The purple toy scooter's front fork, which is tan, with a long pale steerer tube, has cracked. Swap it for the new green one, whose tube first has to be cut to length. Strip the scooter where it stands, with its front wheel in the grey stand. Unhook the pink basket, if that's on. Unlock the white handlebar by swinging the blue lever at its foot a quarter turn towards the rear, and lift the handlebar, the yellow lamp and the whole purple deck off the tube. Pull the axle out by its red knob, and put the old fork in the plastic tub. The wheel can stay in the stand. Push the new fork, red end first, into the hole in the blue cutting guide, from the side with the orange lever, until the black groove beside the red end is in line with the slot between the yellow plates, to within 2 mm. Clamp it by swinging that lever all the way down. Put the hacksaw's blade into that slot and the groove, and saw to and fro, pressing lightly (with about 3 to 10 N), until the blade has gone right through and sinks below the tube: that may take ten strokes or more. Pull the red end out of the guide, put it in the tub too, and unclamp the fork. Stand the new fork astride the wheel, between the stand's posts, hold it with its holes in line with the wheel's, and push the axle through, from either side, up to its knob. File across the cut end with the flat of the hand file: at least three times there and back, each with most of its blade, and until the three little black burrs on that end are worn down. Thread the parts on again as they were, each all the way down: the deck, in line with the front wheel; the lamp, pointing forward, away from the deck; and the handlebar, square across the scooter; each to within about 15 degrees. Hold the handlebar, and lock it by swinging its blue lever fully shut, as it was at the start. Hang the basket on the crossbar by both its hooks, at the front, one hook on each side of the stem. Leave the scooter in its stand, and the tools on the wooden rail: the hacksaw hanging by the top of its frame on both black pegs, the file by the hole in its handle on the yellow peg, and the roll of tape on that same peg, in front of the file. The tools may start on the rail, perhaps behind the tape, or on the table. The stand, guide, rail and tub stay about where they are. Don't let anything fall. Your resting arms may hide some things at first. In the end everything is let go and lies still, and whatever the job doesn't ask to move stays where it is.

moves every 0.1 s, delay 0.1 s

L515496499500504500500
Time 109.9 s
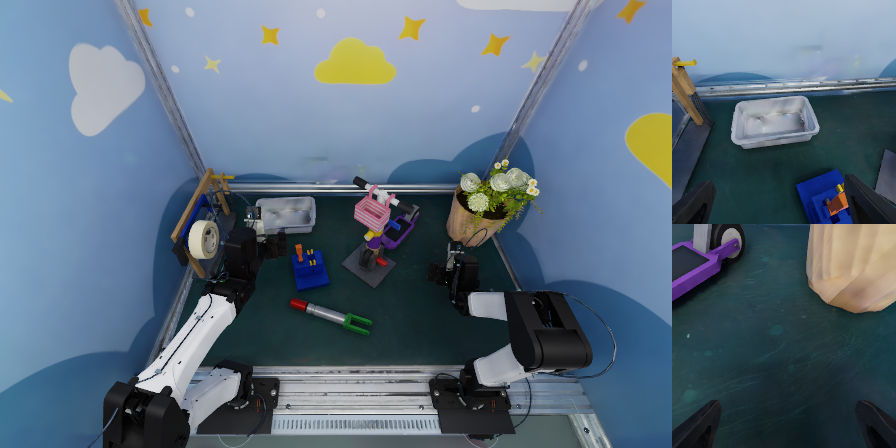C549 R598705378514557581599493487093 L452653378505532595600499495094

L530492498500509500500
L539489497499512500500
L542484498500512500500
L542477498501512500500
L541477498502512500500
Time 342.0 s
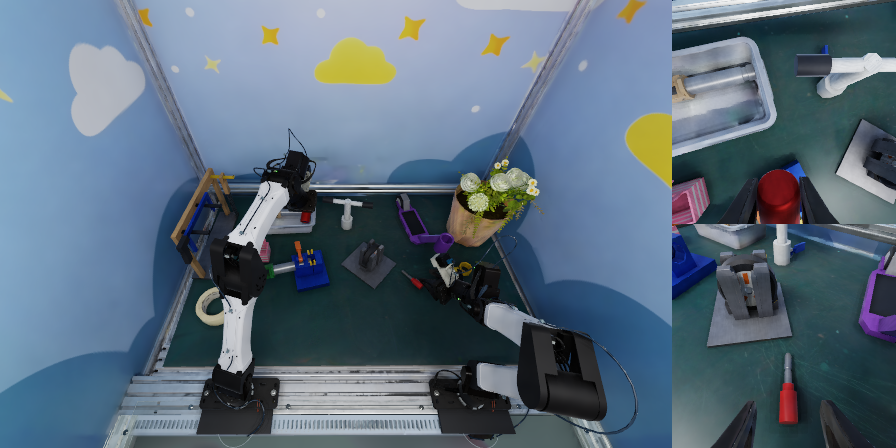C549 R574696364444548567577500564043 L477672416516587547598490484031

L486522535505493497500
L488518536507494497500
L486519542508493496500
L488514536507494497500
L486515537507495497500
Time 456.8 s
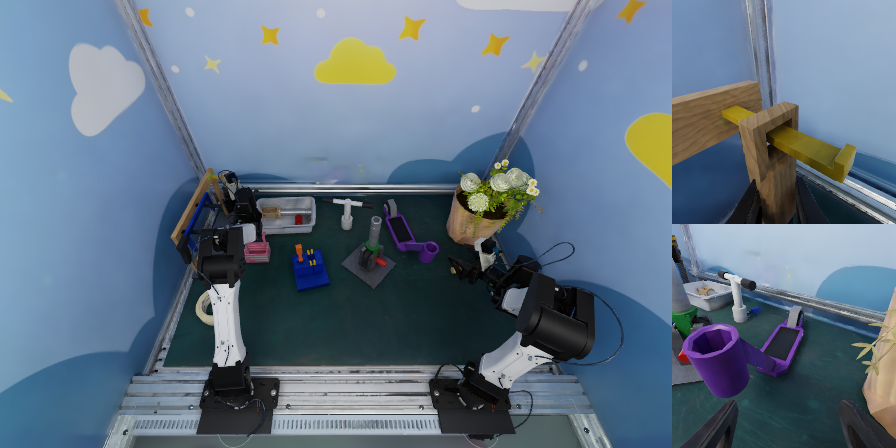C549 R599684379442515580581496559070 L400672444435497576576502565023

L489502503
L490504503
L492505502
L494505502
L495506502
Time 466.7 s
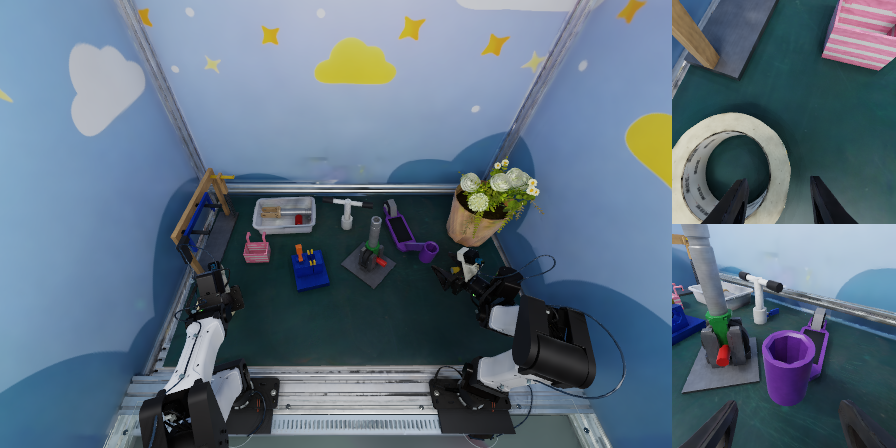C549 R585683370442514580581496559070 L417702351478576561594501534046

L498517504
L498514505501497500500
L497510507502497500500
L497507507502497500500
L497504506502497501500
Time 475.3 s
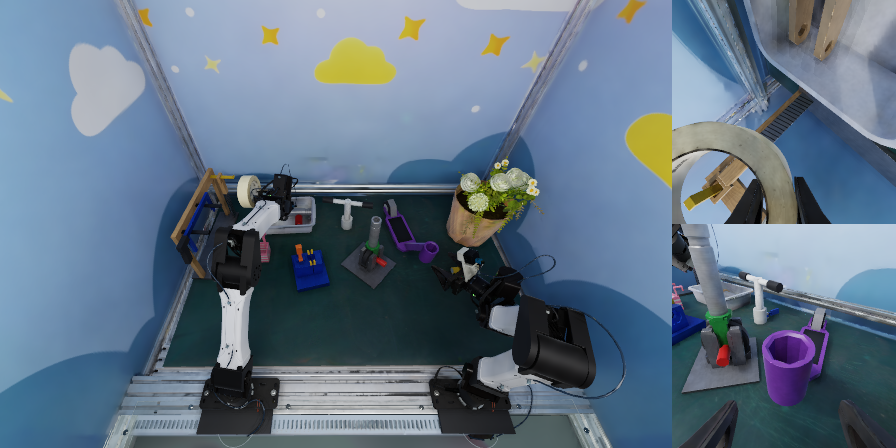C549 R585683370442514580581496559070 L425684430431549553497572431024

L484469513514496504490
L487468513515495504490
L487468513515495504490
L487468513515495504490
L487468513515495504490
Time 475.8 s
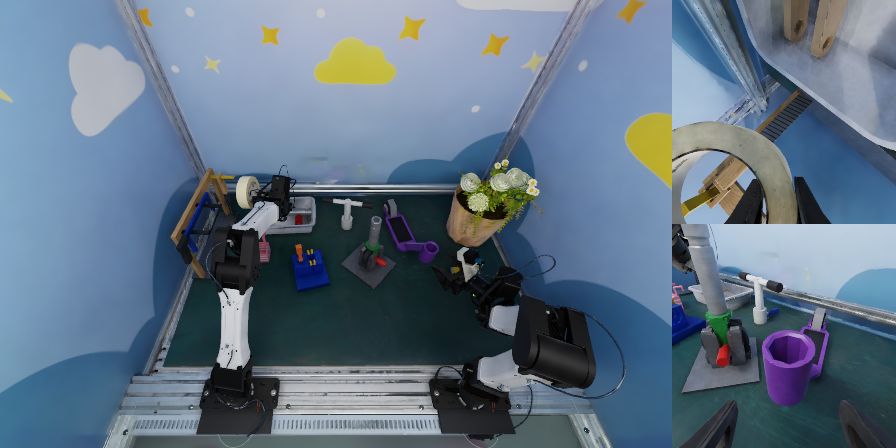C549 R585683370442514580580496559070 L424684431430548554497572431024

L488469512515495504490
L490471511514496503490
L495475510512497502490
L499479508510498501490
L501484507508499500490
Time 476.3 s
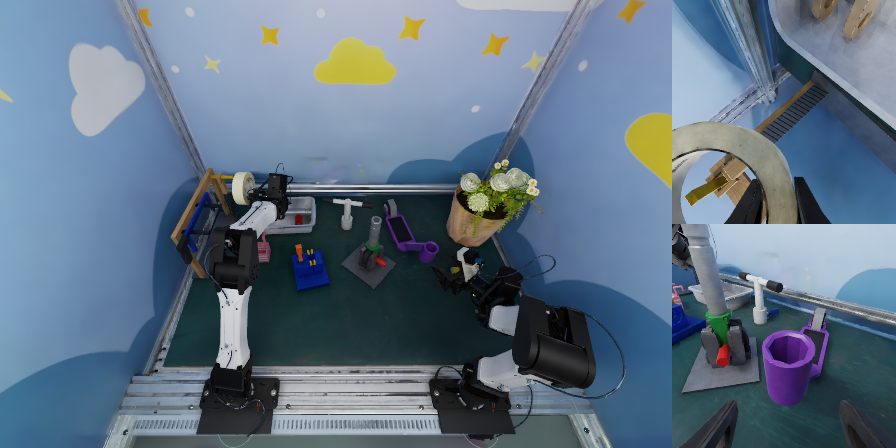C549 R585683370442514580580496559070 L421679433427541554497577437024

L502490504505500499490
L502496502
L502498500
L502499500
L502499500
L502499500
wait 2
L495499502496498500490
L489499503491496501490
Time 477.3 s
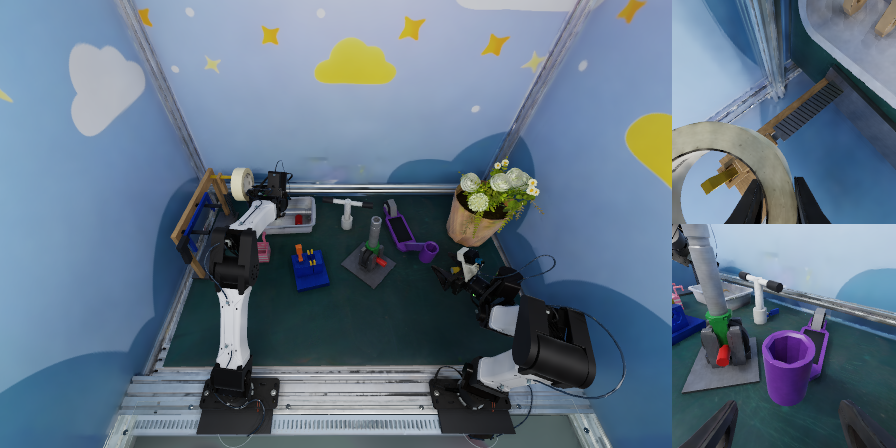C549 R585683370442514580580496559070 L421674434426539555497580440024

L484502504490495502490
L477519501488495502490
L473537496485496503490
L472542495485497503490
L476536498488499502490
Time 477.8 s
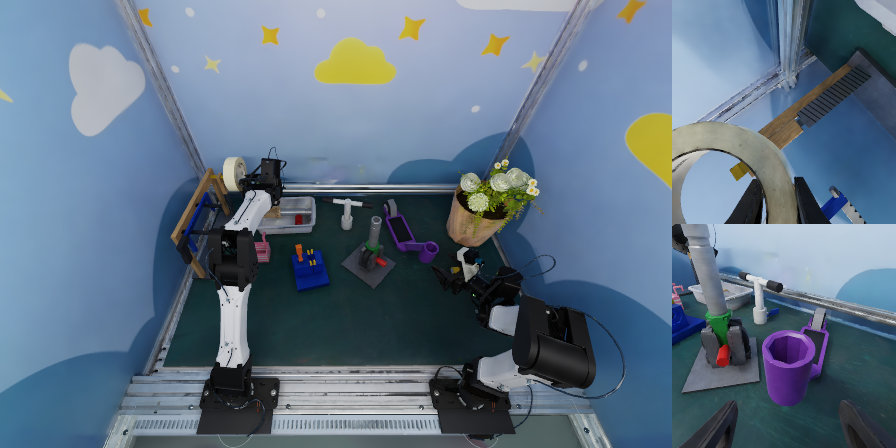C549 R585683370442514580580496559070 L413669436423539551500579439024

L481530500490500502490
L485529501491501501490
L492529502493502501490
L495532503493502500490
L496534504493502500490
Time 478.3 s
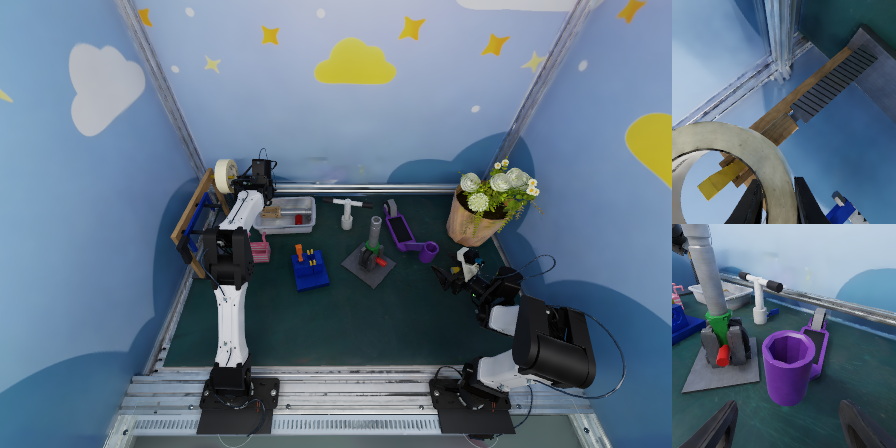C549 R585683370442514580580496559070 L409670436423540550499578437024

L496533504493501500490
L496536504493501500490
L496538504493501500490
L497537504494501500490
L497534503494501500490
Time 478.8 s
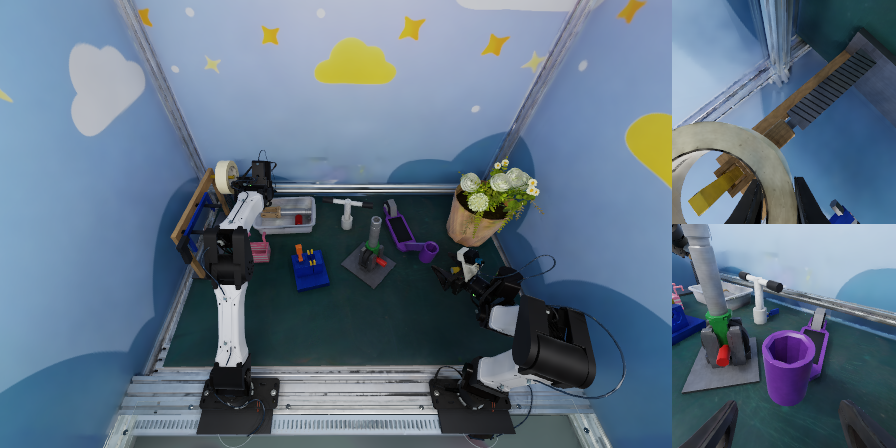C549 R585683370442514580580496559070 L408672437423540550499578437024

L497534502493501500490
L497534501493501500490
L497534501492501500490
L497534501492501500490
L498534500492500500490
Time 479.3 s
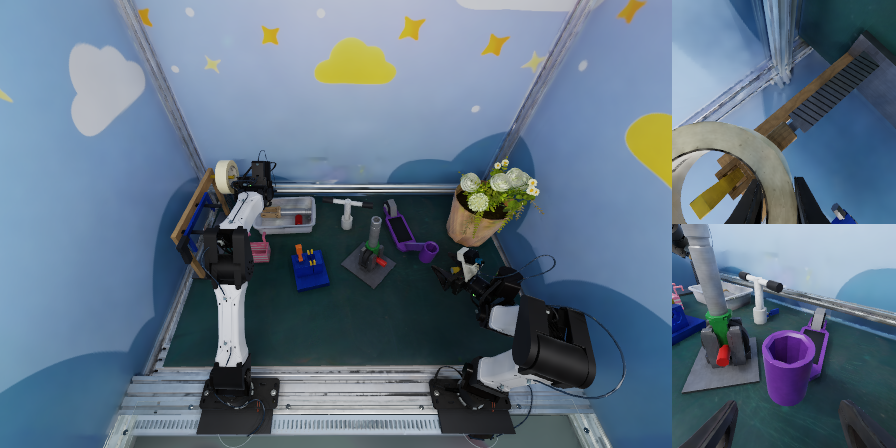C549 R585683370442514580580496559070 L408674437423540550499577437024

L498531500493500500490
L499521499495500500490
L500508499
L500496500
L500496499
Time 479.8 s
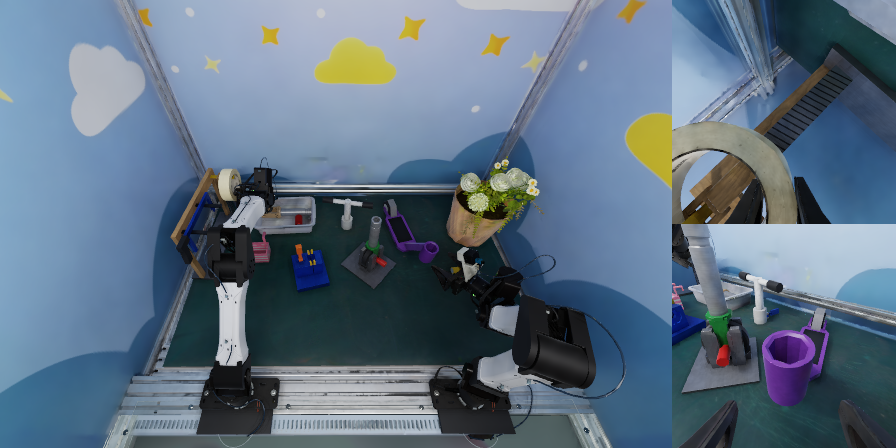C549 R585683370442514580580496559070 L408681437423543548499574432024

L500496499
L500496499
L500496499
L500496499
L500496499
L500496499
L500496499
L500497499
L500497499500500500522
L500497499500500500522
L500497499500500500519
L500497500
L500497500
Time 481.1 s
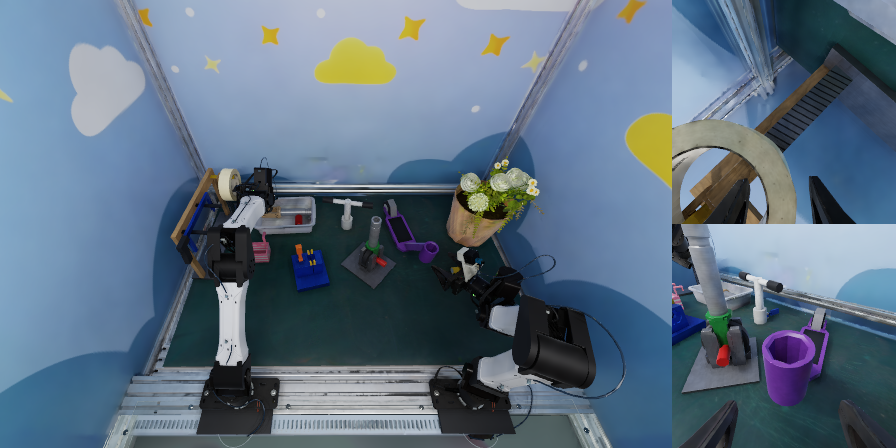C549 R585683370442514580580496559070 L408681437423543548499574432044

L500497499
L500497500
L500497500
L500497500
L500496500
L500496501
L500496501
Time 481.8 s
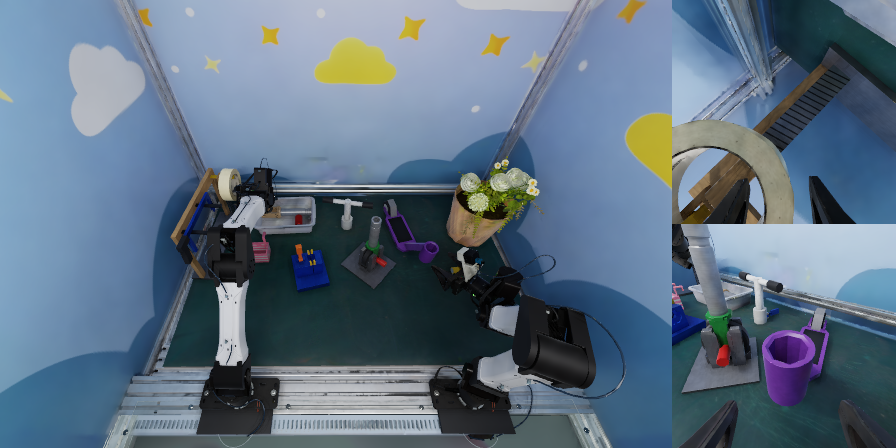C549 R585683370442514580580496559070 L408681437423543547499573432044

L500497501
hold
hold
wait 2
R495501507 L514498497
R490502515 L528496494
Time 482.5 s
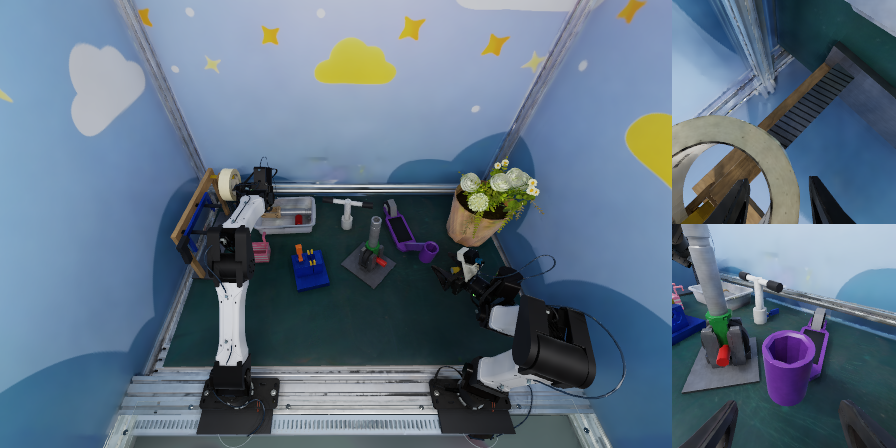C549 R583684371441515579580496560070 L408680437423543547499573432044

R486502522 L538493489501501497500
R487499526 L545491486502502494500
R491497524503504500500 L542490482503502487500
R493496522503504500500 L534494478503502481500
R497496518503504500500 L532502476502504476500
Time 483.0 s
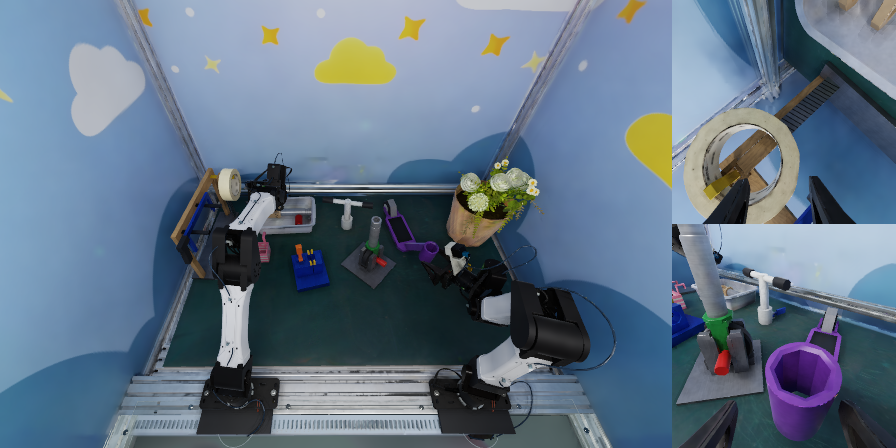C549 R577687378439516578578497562070 L424672432431549553505577437044

R498495516503504500500 L531508475501505473500
R500495511502504500500 L535513476500506472500
R501495507502503500500 L538515478500506471500
R502495505502503500500 L541516479499507471500
R502495505 L543516478499508471500
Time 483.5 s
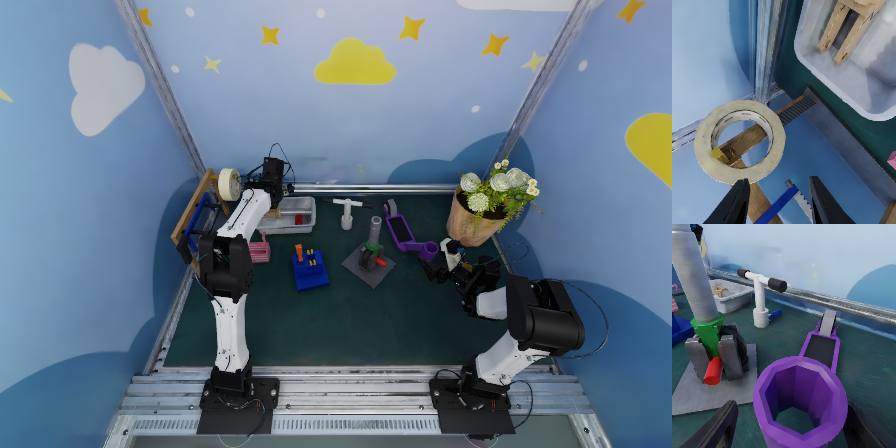C549 R576687380441516579580496561070 L434668424452564560527576441044

R502495505 L543514478500508471505
R501496504 L543513478500508470505
R501496503 L543510479501508470505
R501498502 L544509480501508470500
L545509481501508470500
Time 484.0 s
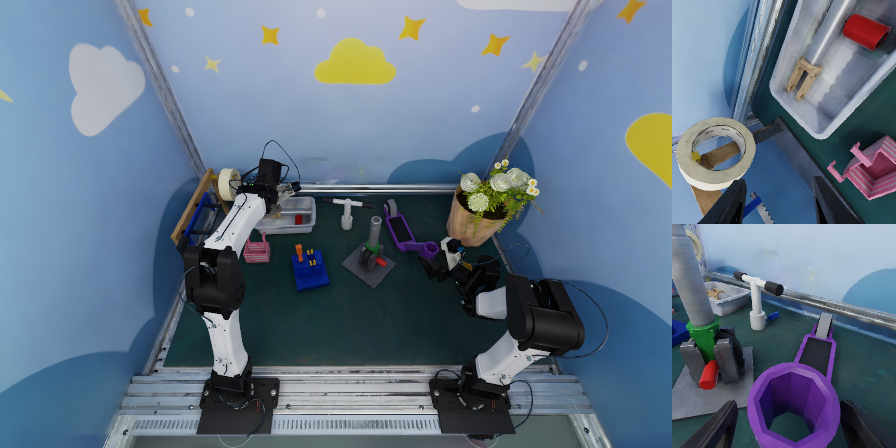C549 R577685381442514580580495559070 L444665415476572565544568441050

L546507483502508470500
L547506484503508470500
L546504483503508470500
L546502484503508469506
L546500484504509469506
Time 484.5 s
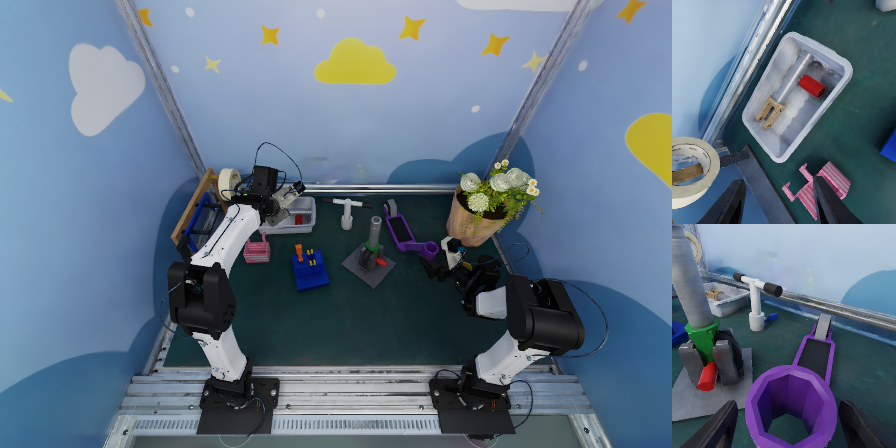C549 R577685381442514580581495559070 L457663407505572569561553441052

L547499484504509469505
L547499484504509470500
L547497485504509470500
L547496484504509469500
L545495484504509469500
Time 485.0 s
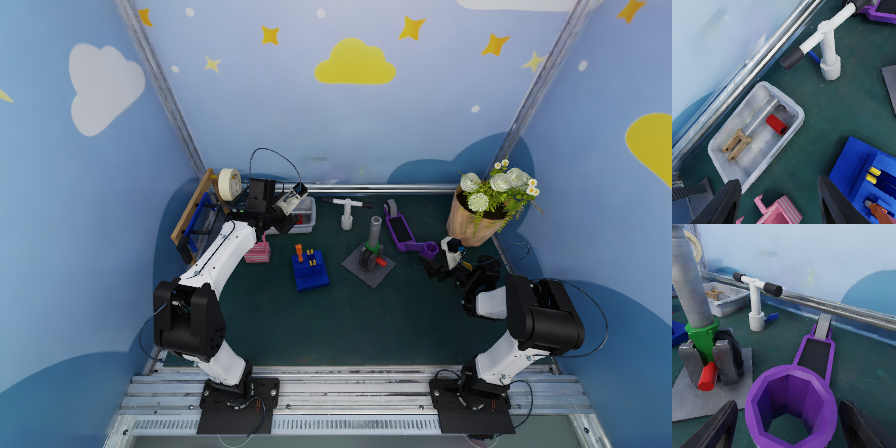C549 R577685381442514580581495559070 L471659398535559572572532439056

L545494483504509469500
L543493485505509471500
L539493487505509474500
L533493490504508478500
L524496494503506484500
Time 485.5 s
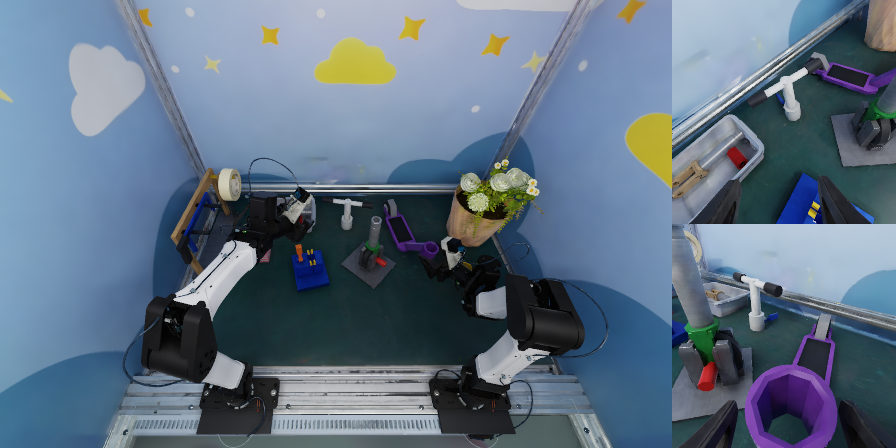C549 R577685381442514580581495559070 L482656392554542572575513436056

L521497494502506486500
L519500493502505488500
L519503492501505489500
L518504492501505490500
L517503493501505491500
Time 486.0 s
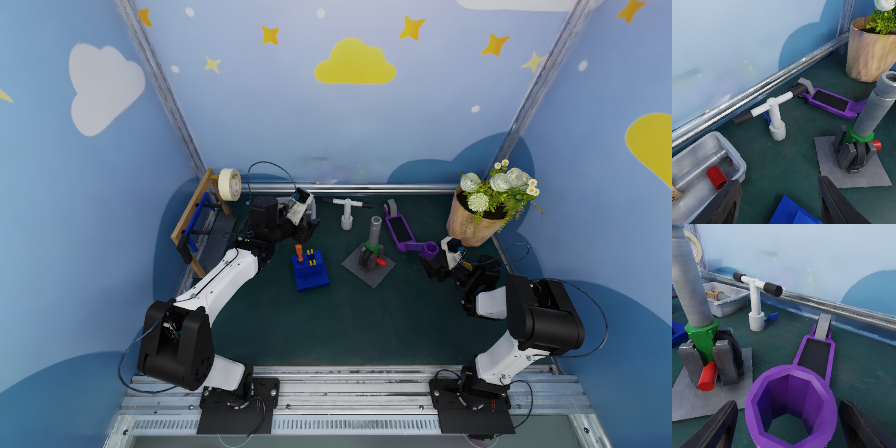C549 R577685381442514580581495559070 L486653390560533572575505435056

L516504493501505492500
L516504493501505492500
L514505494501505494500
L511507496500505496500
L509507497500504497500
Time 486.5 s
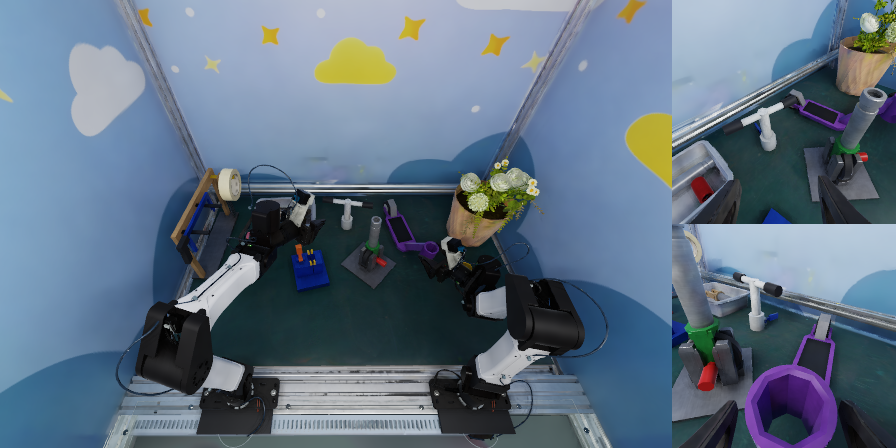C549 R577685381442514580581495559070 L489651389564528572575501434056

L508509497500504498500
L507510497499504499500
L507512496499504499500
L506511497499503499500
L505509498
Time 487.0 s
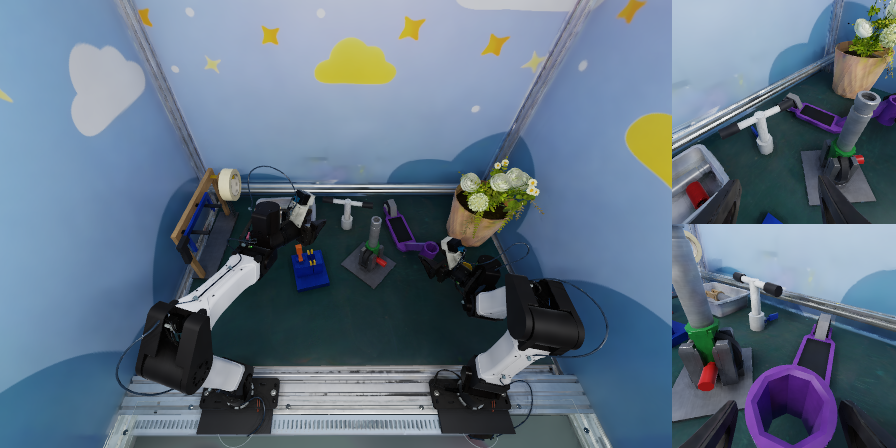C549 R577685381442514580581495559070 L490653388566526571573500432056

L503505500
L501503502
L500504502
L500505502
L500504501
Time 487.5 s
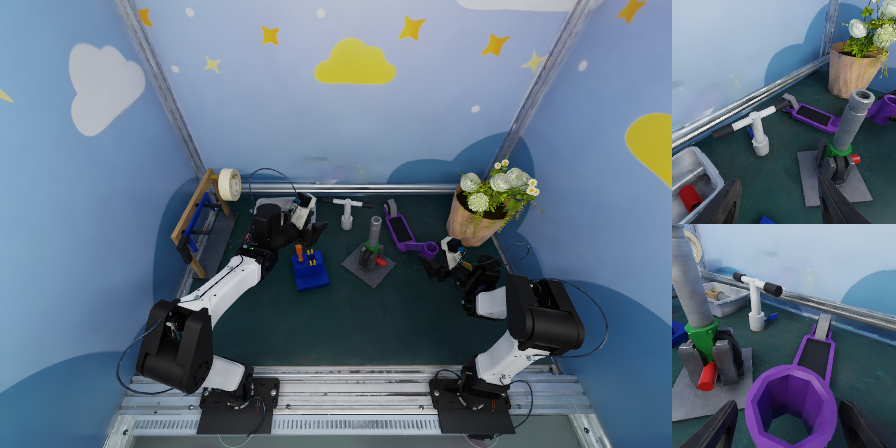C549 R577685381442514580581495559070 L491653388567526570572500431056

L499502501
hold
hold
R500500500499500500460
R500500500499500500460
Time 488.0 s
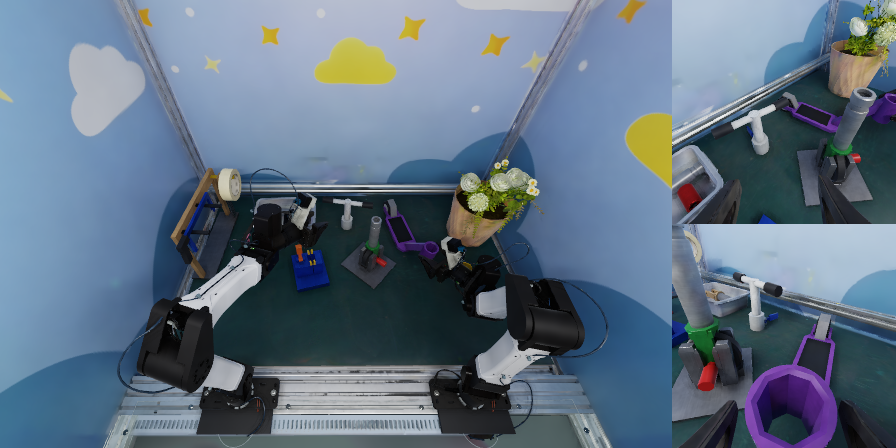C549 R577685381442514580581495559052 L491653388567526570572500431056

R500500500499500500460
R500500500500500500460
R500500500500500500460
R500500500500500500460
hold
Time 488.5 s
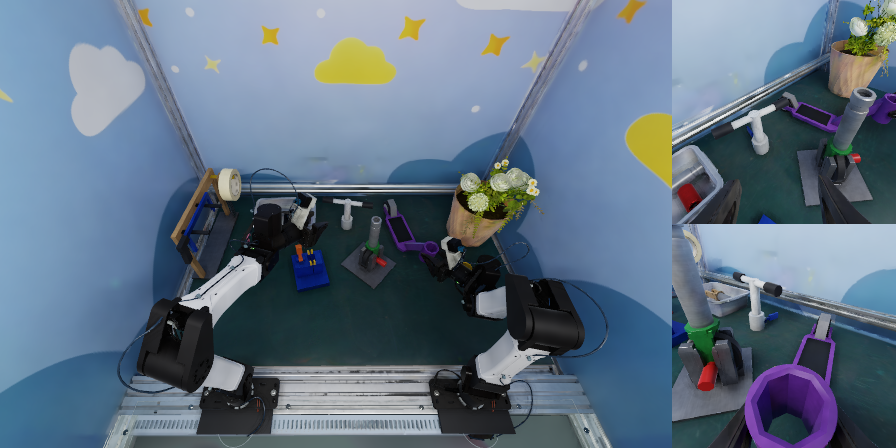C549 R577685381442514580581496559046 L491653388567526570572500431056

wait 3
R500493500
R500485500
R499476501498500500490
R499469503497500499490
R498464506497500499490
R497461508497499498490
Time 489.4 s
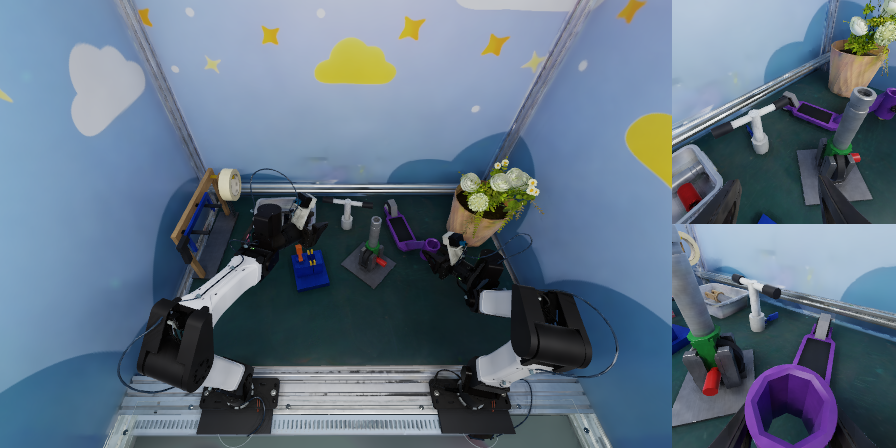C549 R577678383443520579581501559046 L491654388567526570572500431057

R497460509497499497490
R497460509497499497490
R498470505499500497490
R498481501502499497490
R499488499504499497490
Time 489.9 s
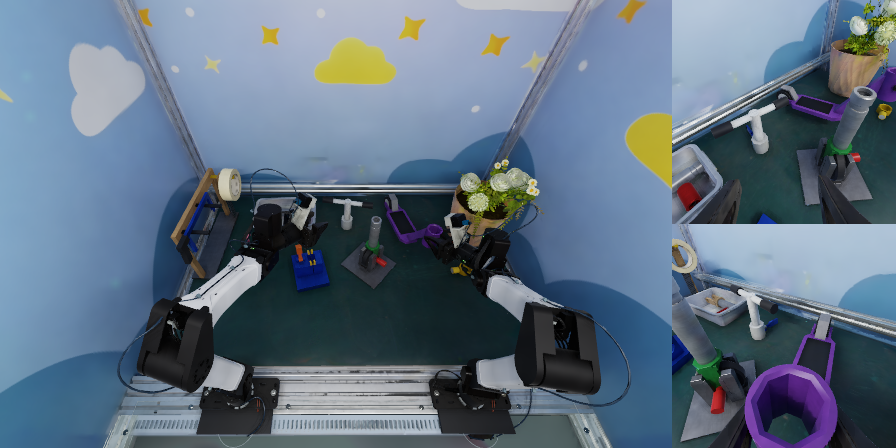C549 R576671385443528577581505558046 L491654388567527570572500431057

R499487500506499498490
R499482501508499498490
R499480502509499498490
R498480502509498498490
R498482502509499498490
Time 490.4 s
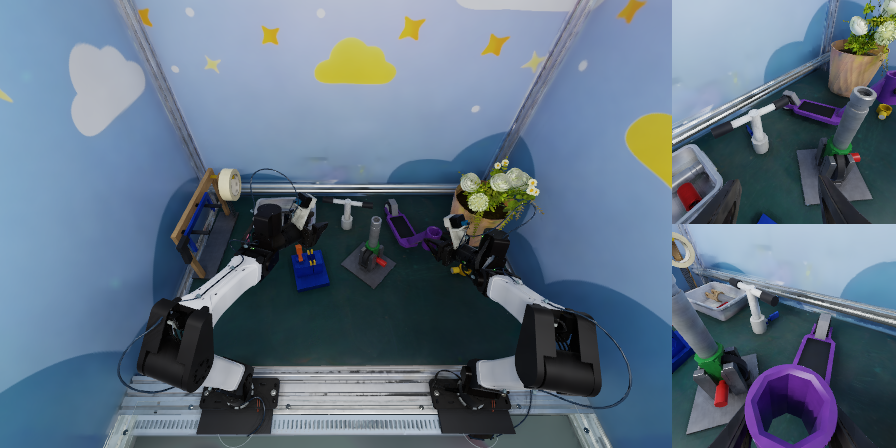C549 R576671385443529577581505558046 L491654388567527570572500431057

R499485503507499498490
R499489502505499499490
R500494502
R500497501
hold
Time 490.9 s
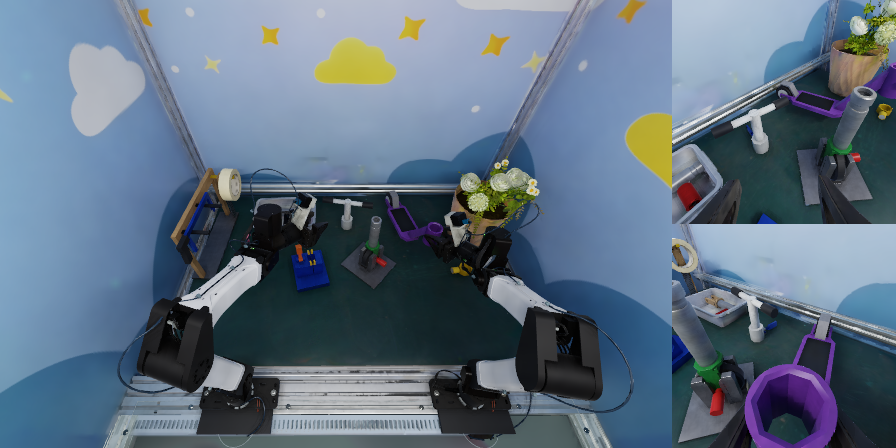C549 R576667385443524579581500559046 L491654388567527570572500431057

hold
hold
hold
hold
hold
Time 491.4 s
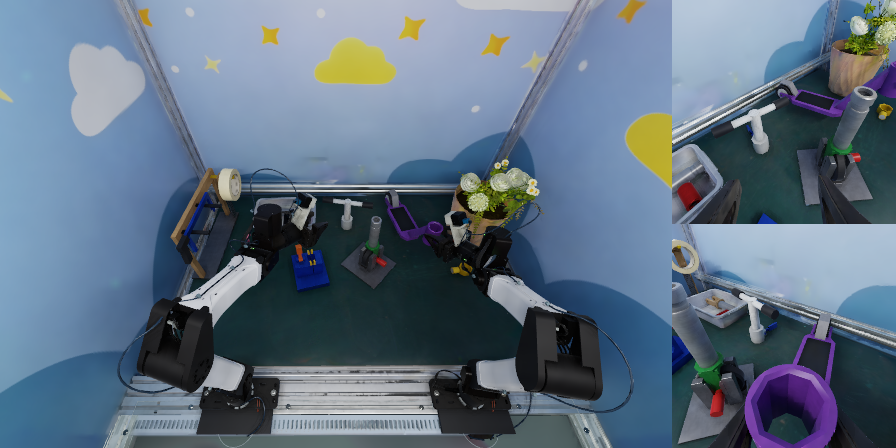C549 R576666386443524579581499559046 L491654388566527570572500431057

R500502500
R500502500
R501502500
R489485501500508501490
R477469502500515501490
R469457503500522502490
R472454505500528502490
R482464509498534503490
R489477511495538503490
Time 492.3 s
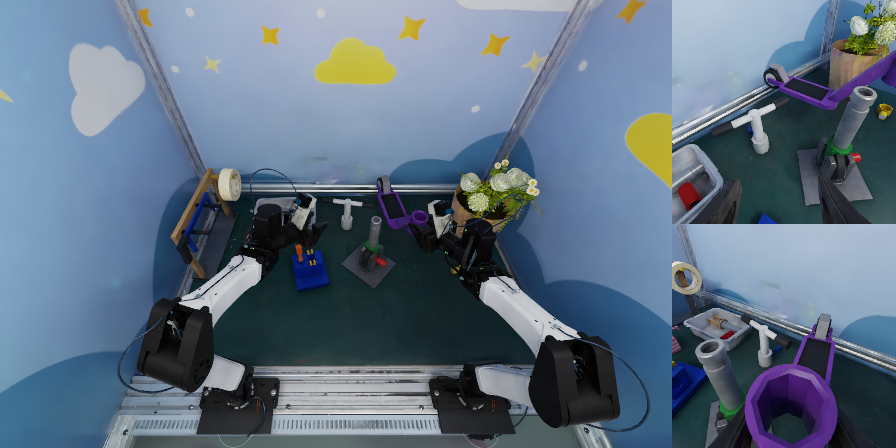C549 R557649385452518586587496549046 L491654388566527570572500431057

R493485511493540503490
R494486512494541502490
R494490513495541501490
R494493511496541501490
R495497509496541500490
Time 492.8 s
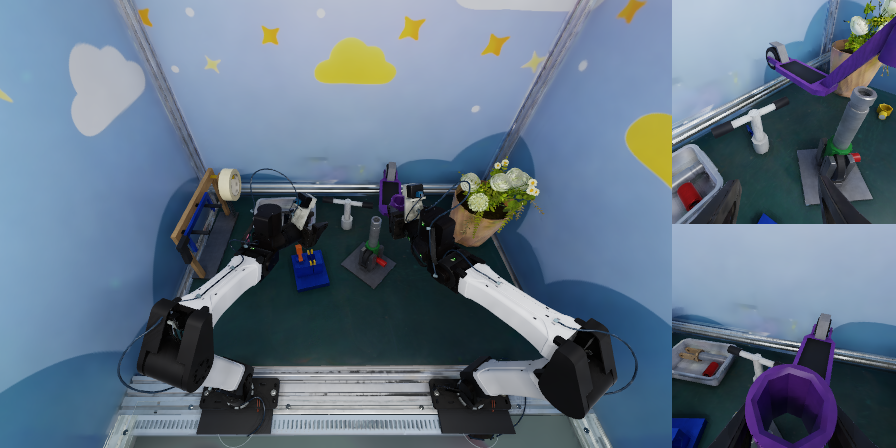C549 R541637387486520597599500515046 L491654388566527570572500431057

R496498507497540500490
R505502504498532499490
R507507501498530498490
R507510499497527497490
R501509501498526497490
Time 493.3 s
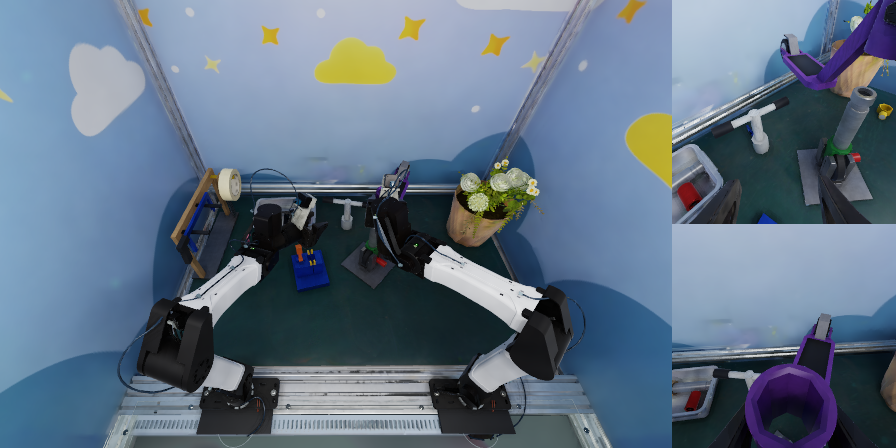C549 R534633390513520597599503486046 L491654388566527570572500431057

R500511498497521496490
R506518497497517495490
R512522496497515494490
R513523497498513494490
R509523498498511494490
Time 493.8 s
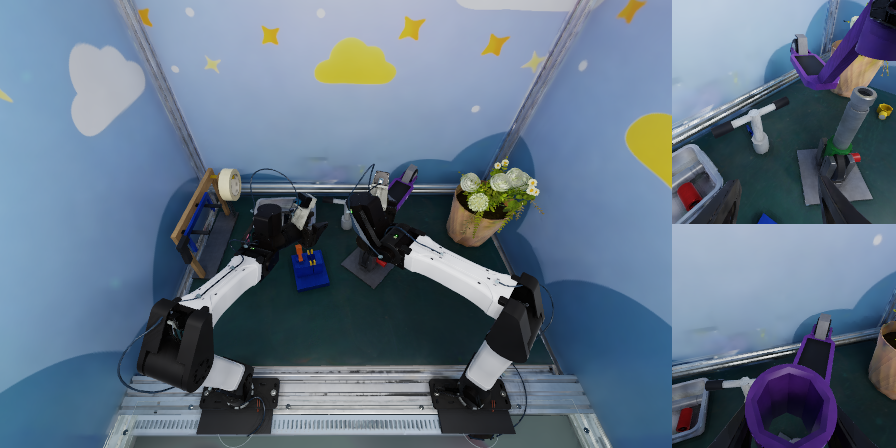C549 R532634390523521595597504476046 L491654388566527570572500431057

R507524498498510494490
R506525498498509493490
R506523497498509493490
R507521497498508493490
R508520497498508493490
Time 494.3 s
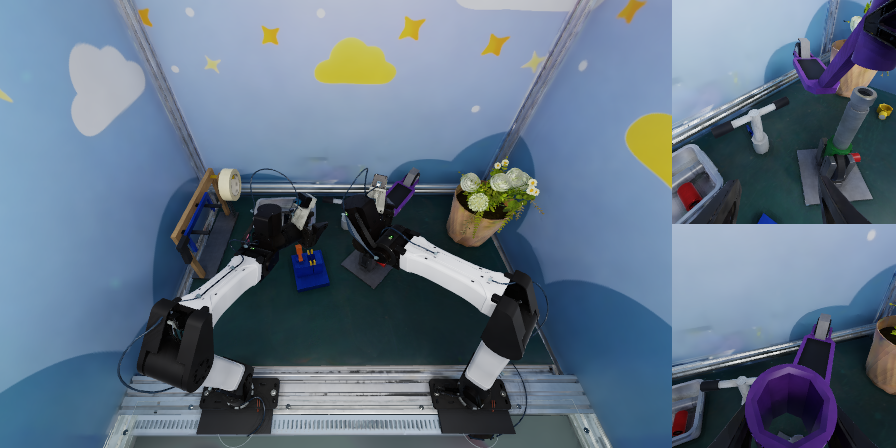C549 R531636390525521594596505473046 L491654388566527570572500431057

R509519497498508493490
R509519497498508493490
R509519498498507493490
R508519498497507493490
R508518498497506493490
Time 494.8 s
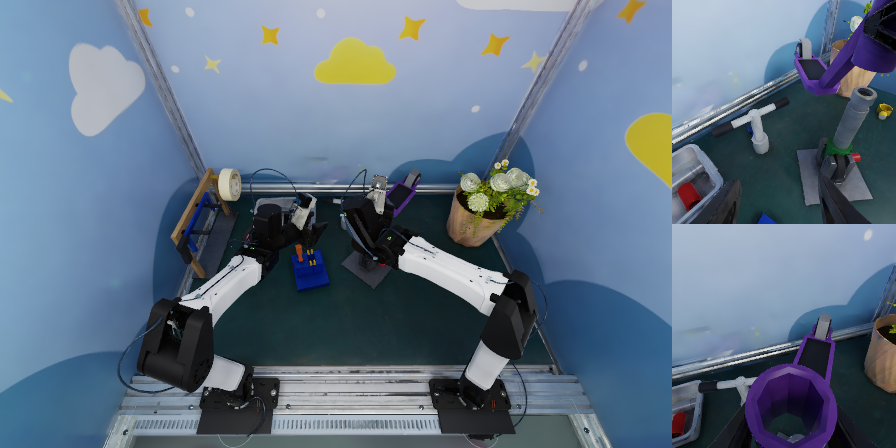C549 R531637390528521594596503471046 L491654388566527570572500431057

R506512498498505494490
R506506497499503496490
R504500498
R503498499
R501498499
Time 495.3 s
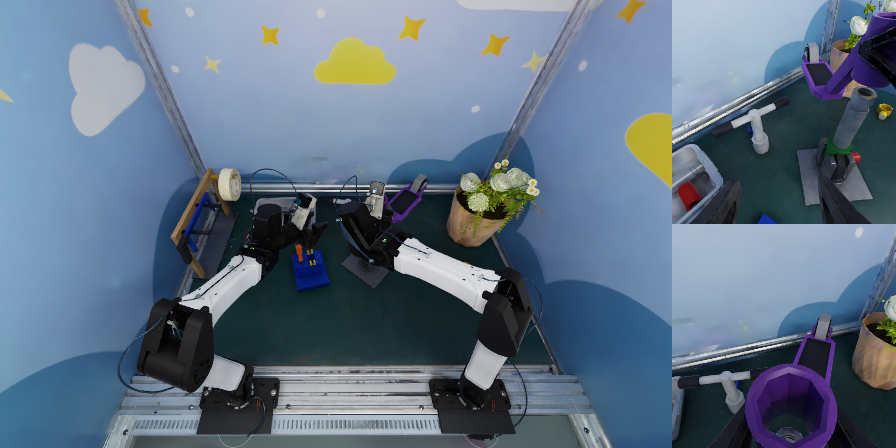C549 R533641389533521592594498467046 L491654388566527570572500431057

R501498499
R501498500
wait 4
R500498500
R500498500
R500502499
R500507498
R500509499
R499506499
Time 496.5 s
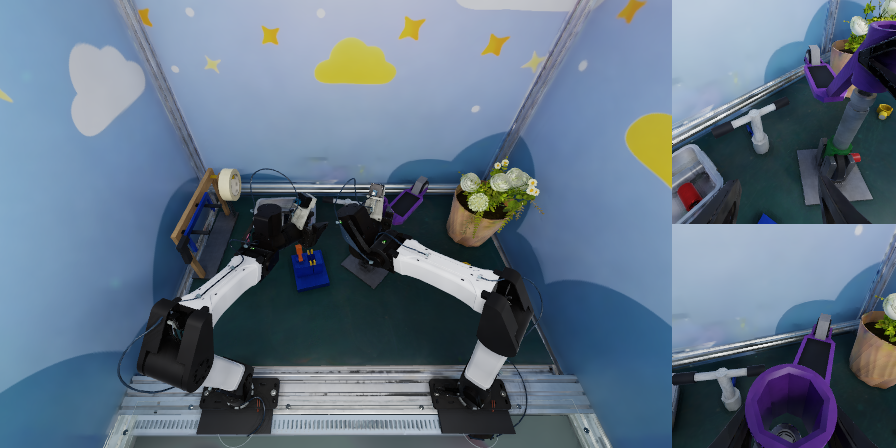C549 R534645389533522592594494467046 L491654388566526570572500431057

R498501500503500503490
R498500501503500504490
R498501501503500504490
R498503501503500503490
R498502500503500503490
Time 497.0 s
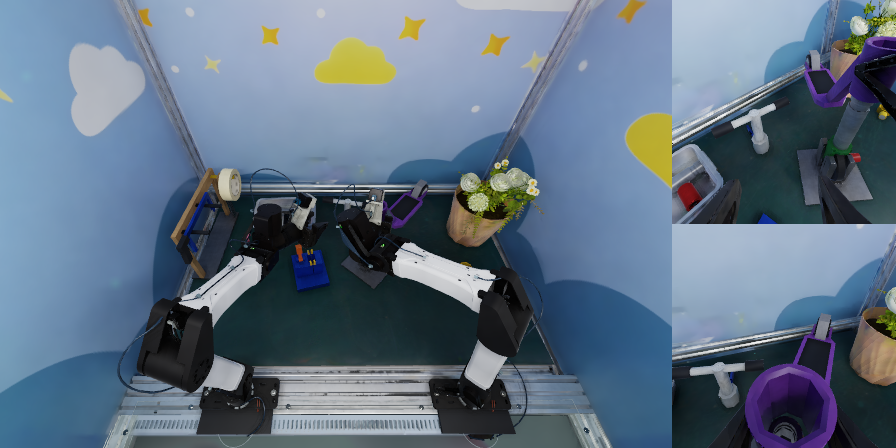C549 R533648389533522592594495467046 L491654388566526570572500431057

R498502500502500503490
R498502501502500503490
R498501501502500503490
R498501501502500502490
R498499501502500502490
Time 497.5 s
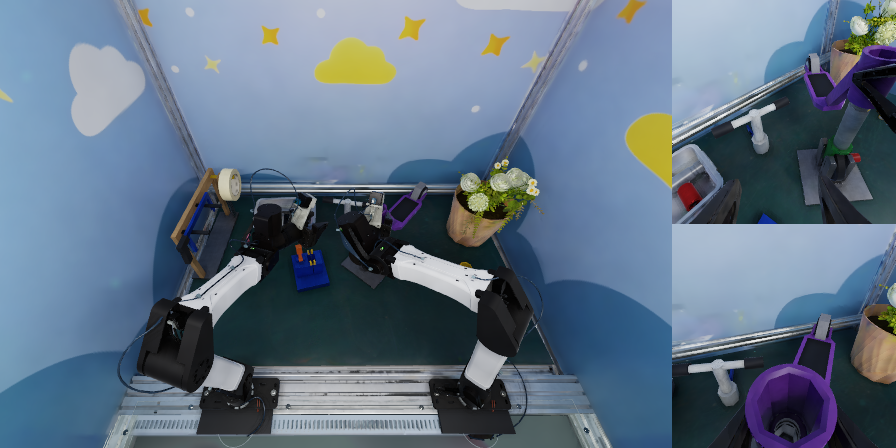C549 R534650389533522592594495467046 L491654388566526570572500431057

R498498501502500502490
R498498501
R498498501
R498498500
R499499500
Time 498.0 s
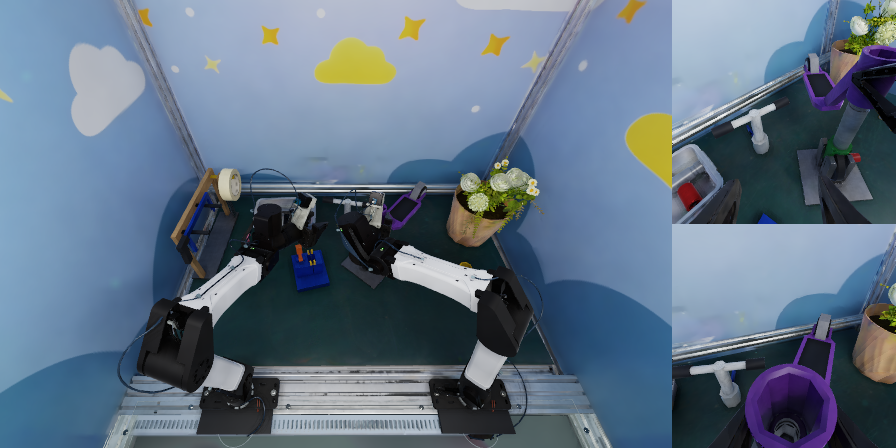C549 R533649389533521592594497467046 L491654388566526570572500431057

hold
hold
R500510500
R500520501
R500527501499500500490
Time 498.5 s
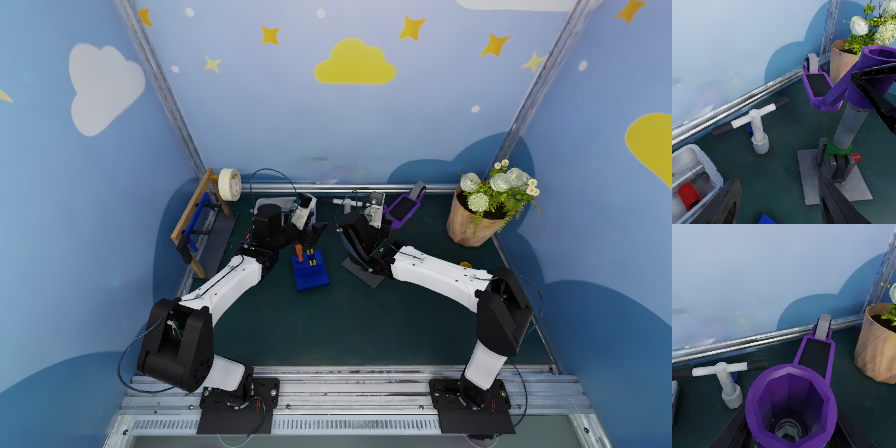C549 R534652389533521592594498467046 L491654388566526570572500431057

R500529503
R499530504
R498534505499500502490
R498536506
R499536507
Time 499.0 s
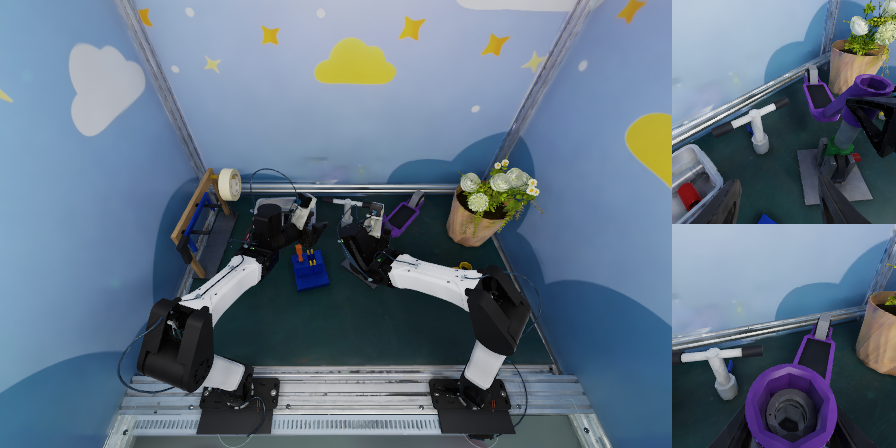C549 R534661388533521592594498467046 L491654388566526570572500431057

R499536506
R498534506498500501490
R498530505
R498525505
R499522504
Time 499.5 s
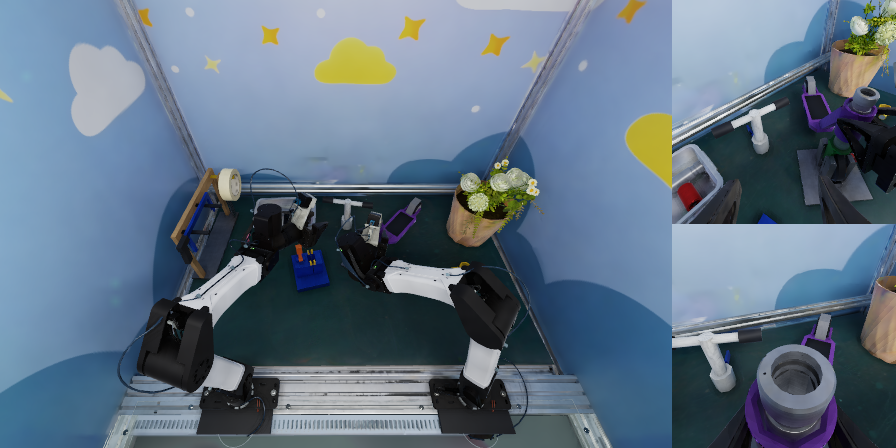C549 R534670389533522592594499466046 L491654388566526570572500431057

R499521504
R499520504
R499518504
R499518504
R499519504
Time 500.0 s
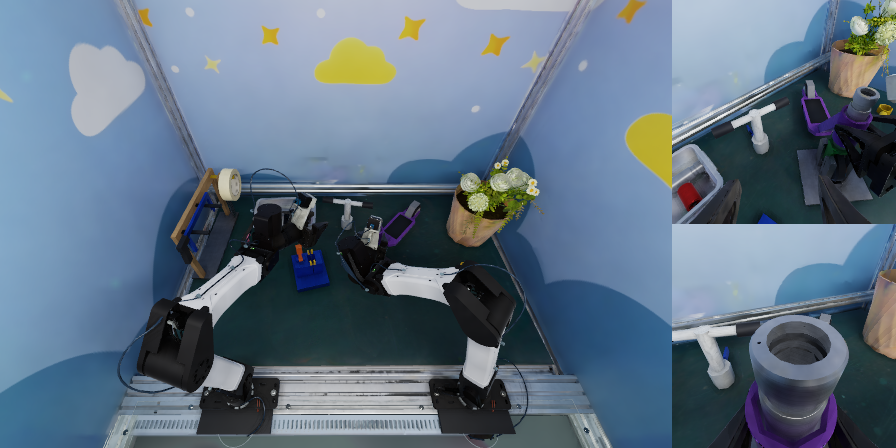C549 R534674389533521592594500466046 L491654388566526570572500431057

R499519504
R499517503
R499514503
R499512503
R499512503
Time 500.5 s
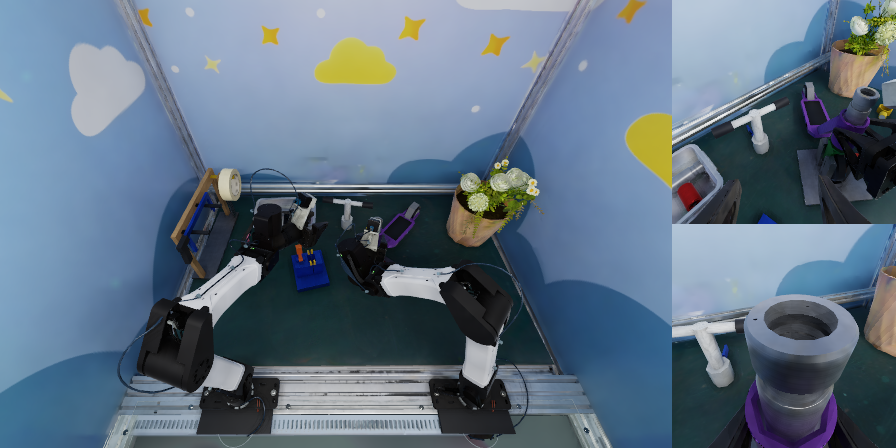C549 R534675389533521592594500466046 L491654388566526570572500431057

R499512503
R499511503
R500507502
R500503501
hold
